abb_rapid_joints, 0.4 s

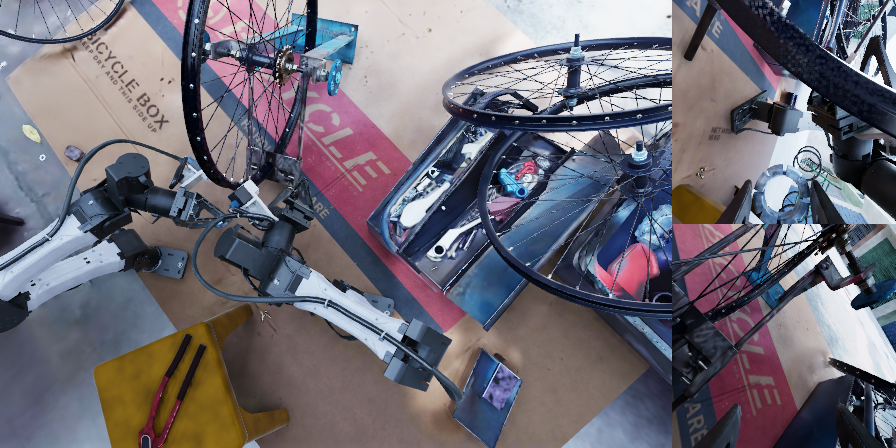R joints 74 48 39 -38 65 -5, 201 -123 226, 95 2 -31, 25 -65 72, 62. L joints -34 45 28 -16 54 -69, 115 24 198, -3 -95 -31, 10 -32 94, 40. Camera 24 -340 1013, 16 15 -98, 22 -97 -11
T_ROB_R: MoveAbsJ [73.6,48.1,38.6,-38.0,65.1,-4.9], vmax, fine, tool0;
T_ROB_R: g_MoveTo 62.2;
T_ROB_L: MoveAbsJ [-33.8,45.1,28.2,-15.9,54.1,-68.9], vmax, fine, tool0;
T_ROB_L: g_MoveTo 39.9;

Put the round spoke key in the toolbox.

T_ROB_R: MoveAbsJ [102.0,43.2,25.0,-10.8,82.5,6.6], vmax, fine, tool0;
T_ROB_R: g_MoveTo 65.1;
T_ROB_L: MoveAbsJ [-32.6,44.0,31.2,-15.6,58.9,-74.5], vmax, fine, tool0;
T_ROB_L: g_MoveTo 0.0;
